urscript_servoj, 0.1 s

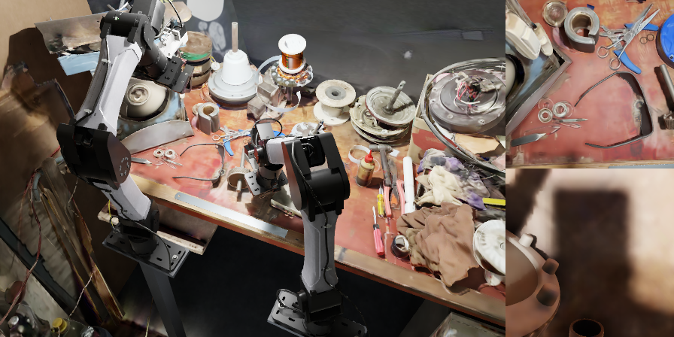R joints 42 109 66 -31 -1 -9, 284 35 14, 16 20 -97, 77 -63 0, 15. L joints 13 76 99 -84 6 12, 276 279 321, 49 2 -87, 0 -100 -2, 92. Camera -400 -253 999, 58 27 -77, 43 -90 0
servoj([0.7280, 1.9061, 1.1497, -0.5459, -0.0210, -0.1595]) # right
rq_move(212) # right
servoj([0.2264, 1.3284, 1.7331, -1.4595, 0.1037, 0.2094]) # left
rq_move(0) # left

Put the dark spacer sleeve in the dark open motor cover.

servoj([0.7289, 1.9024, 1.1582, -0.5573, -0.0229, -0.1626]) # right
rq_move(255) # right
